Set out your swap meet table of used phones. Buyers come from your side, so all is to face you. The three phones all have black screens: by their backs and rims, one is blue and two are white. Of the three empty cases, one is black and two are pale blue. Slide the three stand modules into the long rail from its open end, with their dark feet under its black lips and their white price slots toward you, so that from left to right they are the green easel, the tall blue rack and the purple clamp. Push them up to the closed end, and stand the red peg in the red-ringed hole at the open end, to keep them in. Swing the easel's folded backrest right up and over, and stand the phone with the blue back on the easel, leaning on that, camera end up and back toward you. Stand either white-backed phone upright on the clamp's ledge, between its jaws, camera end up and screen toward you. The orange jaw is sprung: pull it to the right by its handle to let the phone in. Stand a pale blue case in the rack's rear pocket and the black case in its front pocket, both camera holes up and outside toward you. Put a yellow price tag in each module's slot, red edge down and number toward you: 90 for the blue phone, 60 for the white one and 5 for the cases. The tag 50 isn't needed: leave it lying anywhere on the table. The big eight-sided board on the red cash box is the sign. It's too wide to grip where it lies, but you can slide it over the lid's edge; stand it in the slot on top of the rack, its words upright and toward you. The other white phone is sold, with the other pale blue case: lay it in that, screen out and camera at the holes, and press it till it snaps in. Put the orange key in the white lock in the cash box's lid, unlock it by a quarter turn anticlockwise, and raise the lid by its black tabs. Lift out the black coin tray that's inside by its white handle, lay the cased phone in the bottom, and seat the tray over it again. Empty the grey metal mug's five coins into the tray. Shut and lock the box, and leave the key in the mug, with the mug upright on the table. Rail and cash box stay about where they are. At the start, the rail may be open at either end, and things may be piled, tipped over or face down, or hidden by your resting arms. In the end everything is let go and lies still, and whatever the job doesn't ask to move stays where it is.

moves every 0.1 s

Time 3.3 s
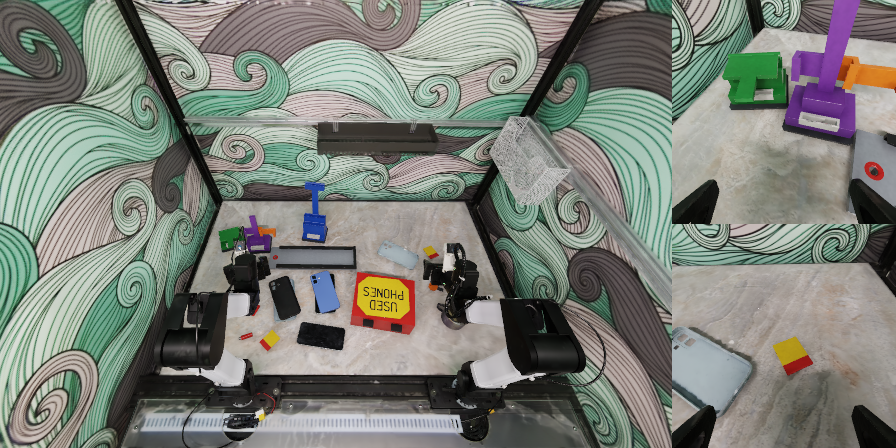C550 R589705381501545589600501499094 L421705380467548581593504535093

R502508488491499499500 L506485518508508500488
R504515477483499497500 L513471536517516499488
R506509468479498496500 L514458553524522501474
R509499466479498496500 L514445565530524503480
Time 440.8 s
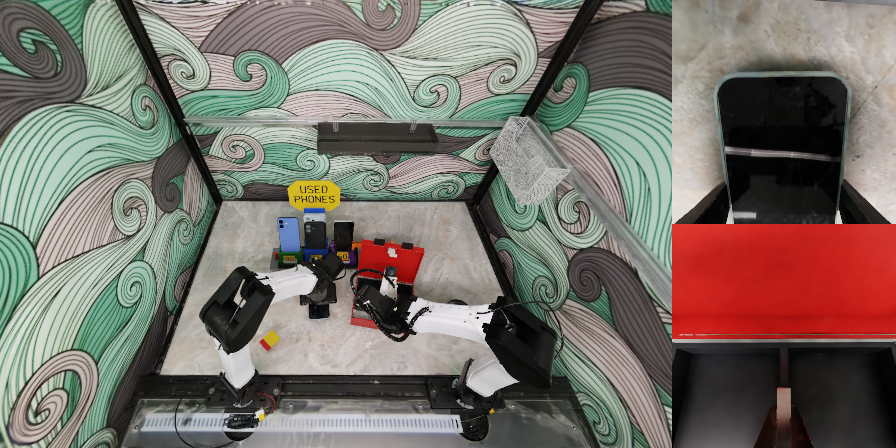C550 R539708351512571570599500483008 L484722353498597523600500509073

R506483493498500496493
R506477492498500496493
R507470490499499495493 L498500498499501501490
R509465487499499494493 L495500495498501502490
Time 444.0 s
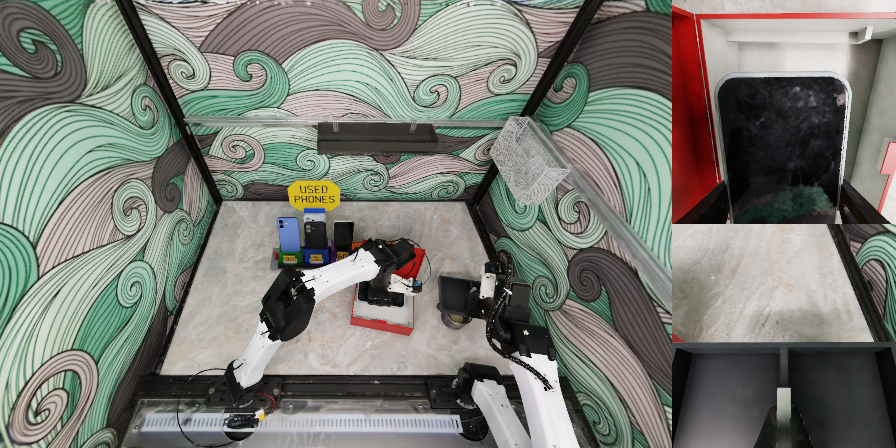C550 R598683339513571570599499483008 L535702347516598510485512402073

R500495503 L512487495499503493490
R500497501 L509487498500502494490
R500498501 L507487500501501495490
L505489502501501496490
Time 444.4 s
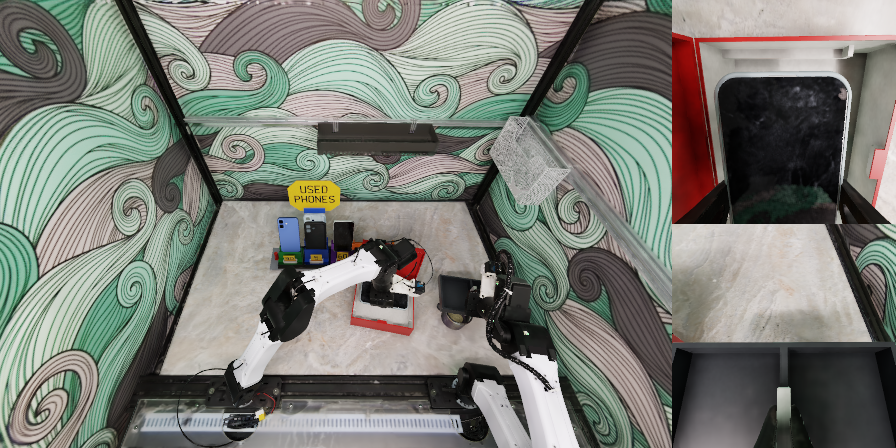C550 R598683340513570570599499483008 L537701346520598507483511402073

L502491502502500497490
L501492502
L500493501
R500498500 L499495501
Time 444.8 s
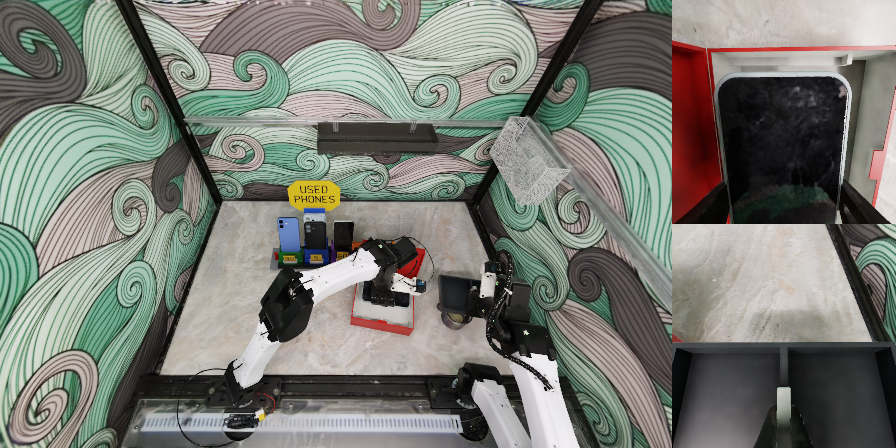C550 R598683340512570570599499483008 L538699347522597508483512402073

R500498500 L498498500
R500498500 L498501500
L498503500
L498503500
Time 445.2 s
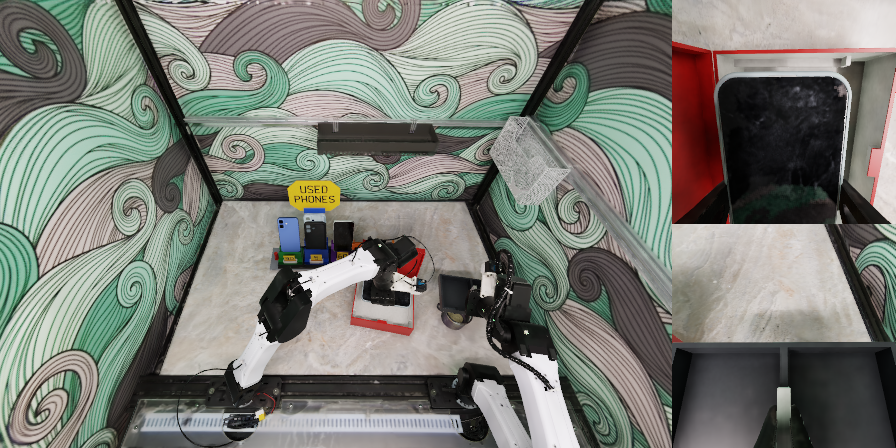C550 R598682340513570570599499483008 L538698347523597509483513402073

L498503500
L498503500
L498503500
L498502500
L498502500
hold
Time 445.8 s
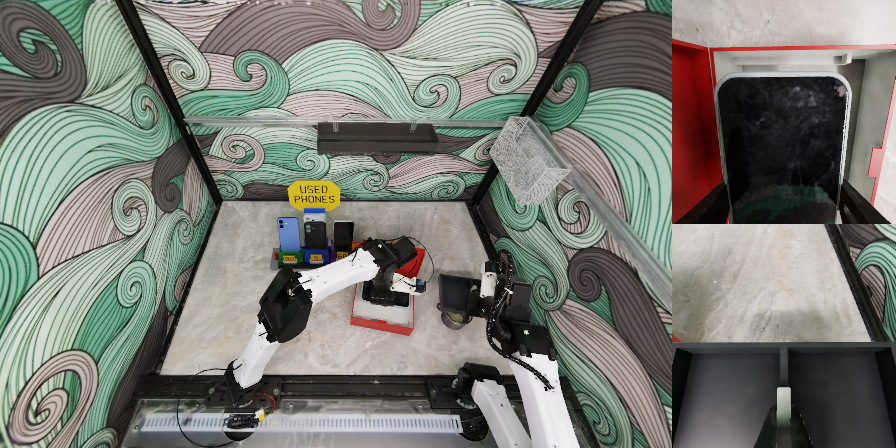C550 R598682340513570570599499483008 L538699346522597509483513402073

hold
hold
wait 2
L507506503502501496490
L513514507504502493490
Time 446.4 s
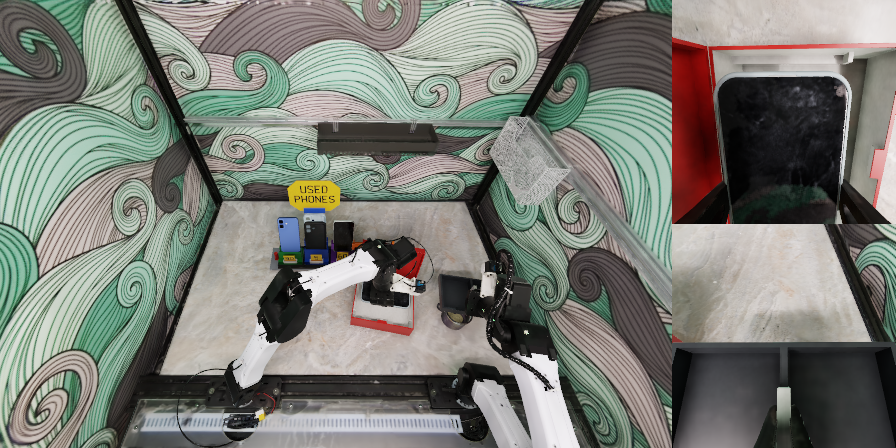C550 R598682340513570570599499483008 L538700347523597510483514402073

L511526505503502494490
L508532502502502496490
L507524501501502497490
L506520501501502498490
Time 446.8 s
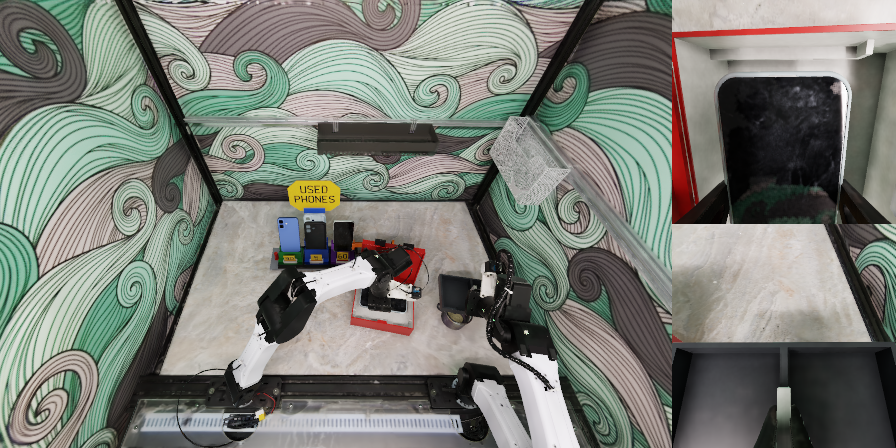C550 R598682340513570570599499483008 L538708347524596511484515402073

L507518501501502498490
L505518500
L503520499
L503520499
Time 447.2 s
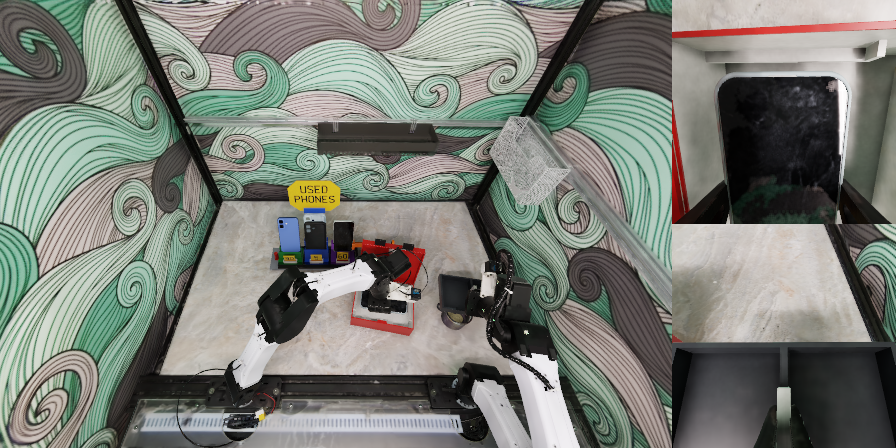C550 R598682340513570570599499483008 L538711347526596512484516403073

L503522499
L502521499499502501490
L501520499498502502490
L501520498498502502490
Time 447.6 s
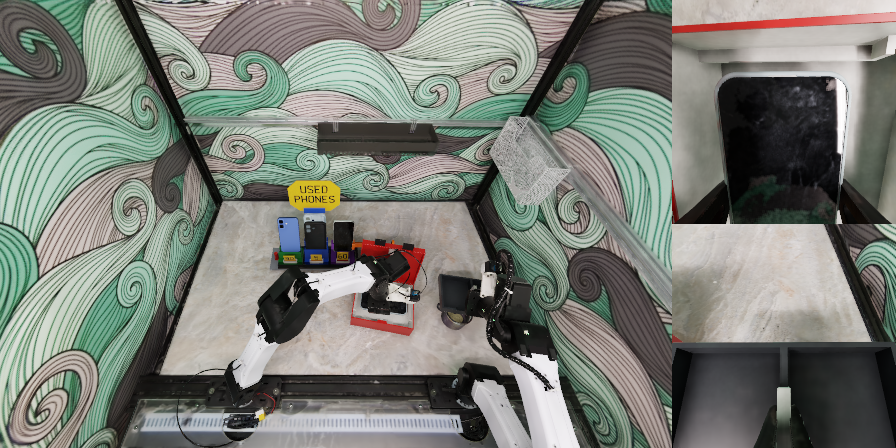C550 R598682340513570570599499483008 L539713347527596512484517403073

L499523497497502503490
L498526497497502504490
L498526496497502504490
L498525497497502504490
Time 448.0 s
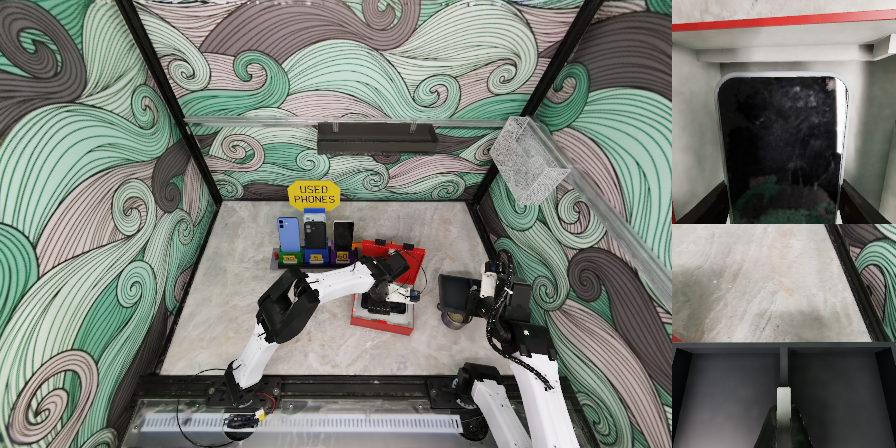C550 R598682340513570570599499483008 L538714347527596512484517403073

L498524497497502504490
L499523497497502504490
L499523497497502504490
L499523497497502504490
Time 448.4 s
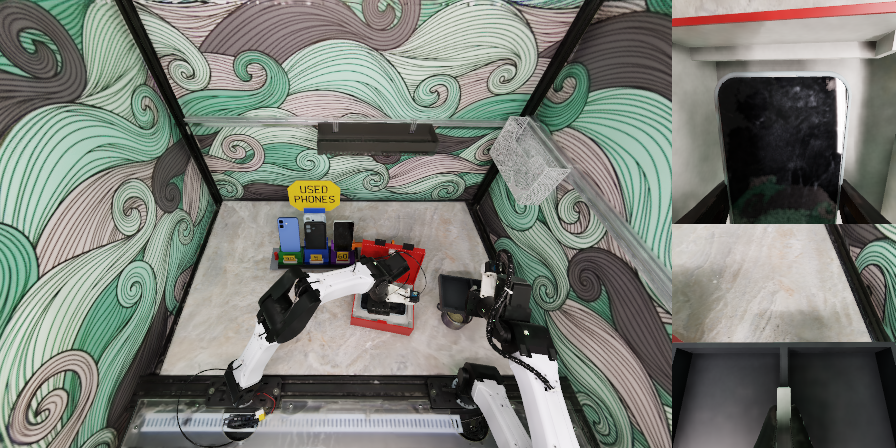C550 R598682340513570570599499483008 L538716347526596511483516403073

L499520497497502503490
L499512498
L501502499
hold
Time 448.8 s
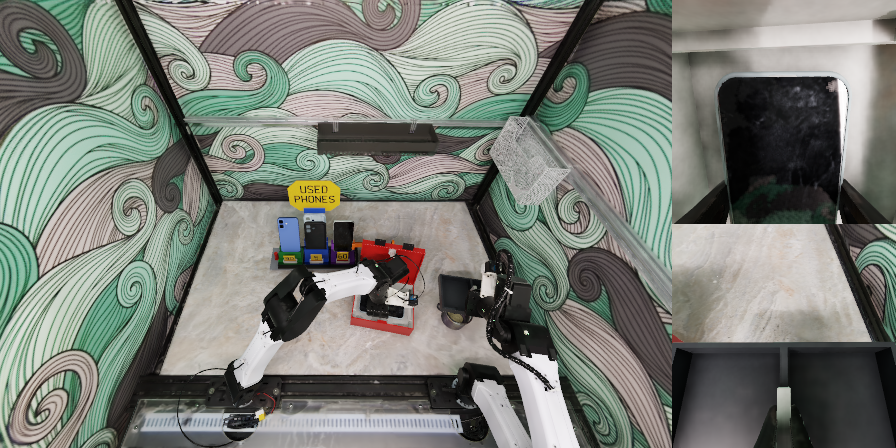C550 R598682340513570570599499483008 L538720346524597510481514403073

hold
hold
hold
hold
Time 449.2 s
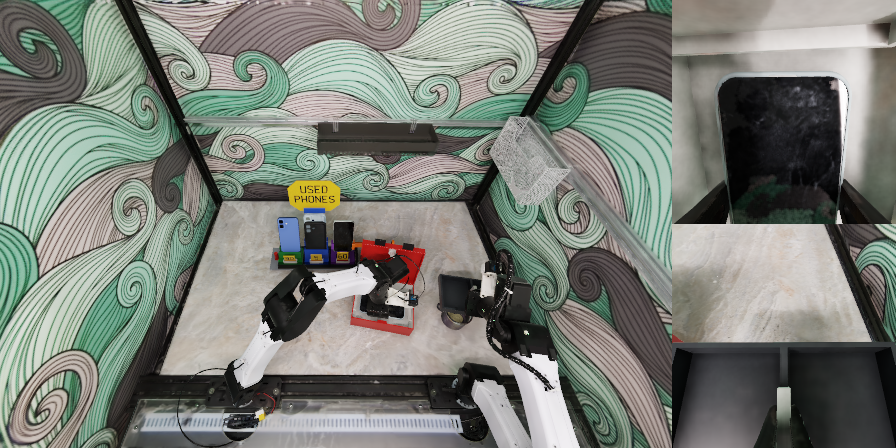C550 R598682340513570570599499483008 L538720346524597509481514403073

hold
hold
L499500500500499500514
L499500500500499500510
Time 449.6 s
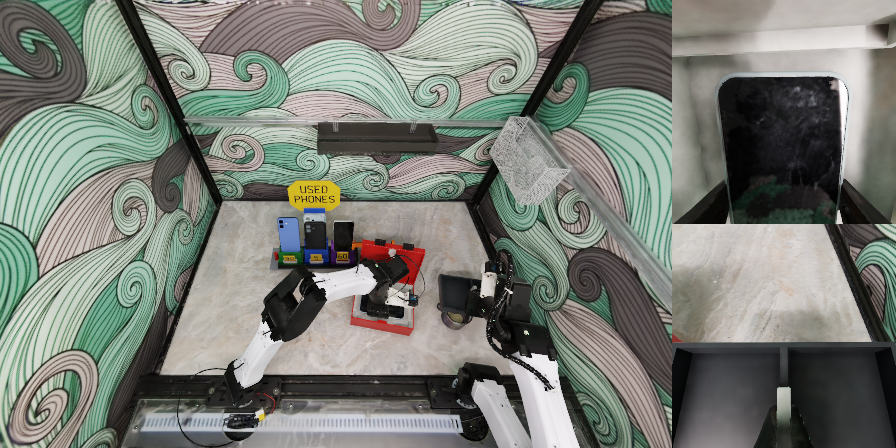C550 R598682340513570570599499483008 L538720346525597509481514403079

L499500500500499500508
hold
L498501499
L498501499
L498500499
L498500499
hold
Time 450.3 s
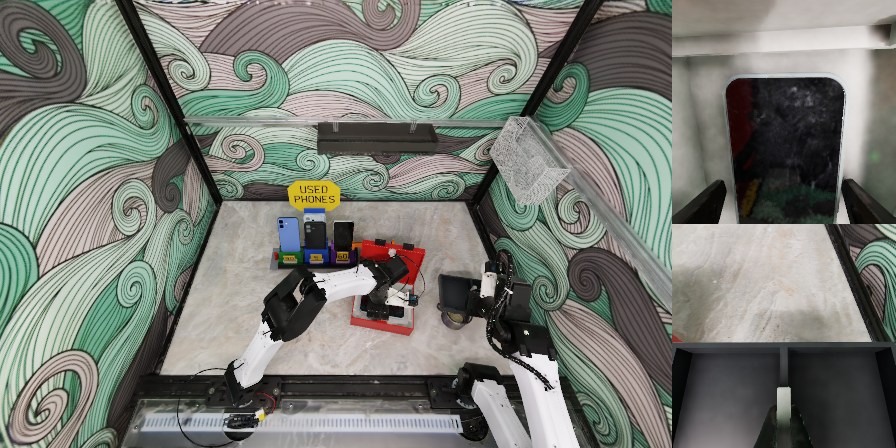C550 R598682340513570570599499483008 L538720346525597509481514403083

hold
hold
hold
R501500499500502500493 L493487496499500504500
R503501498500503500493 L486474491497500507500
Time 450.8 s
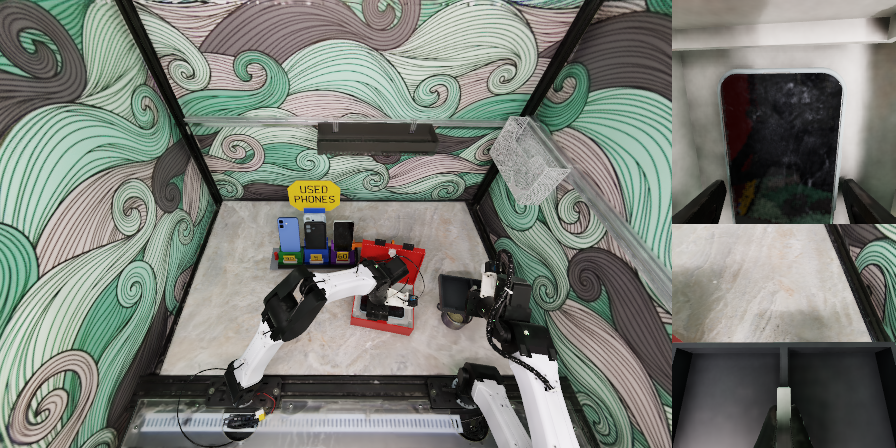C550 R598682340513570570598500483008 L537720345523597508482512402083

R500502494499506500493 L488458493497500505500
R498503490498508499493 L493444497
R492503487498509498493 L500435503501498495500
R491503485499511497493 L503433507503495489500
